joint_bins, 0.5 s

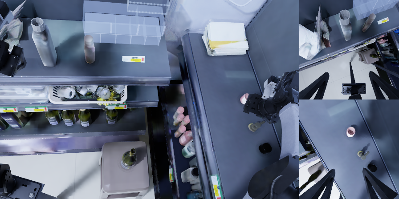R joints -12 115 104 -54 3 -7, 472 -419 149, 38 -12 -92, -12 -99 8, 68. L joints 12 76 99 -85 7 12, 271 351 317, 47 -1 -88, -1 -100 0, 92. Camera 4 0 828, 48 -4 -88, 25 -95 18

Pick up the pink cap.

129 171 160 152 135 139 187 128 128 128 128 128 128 255
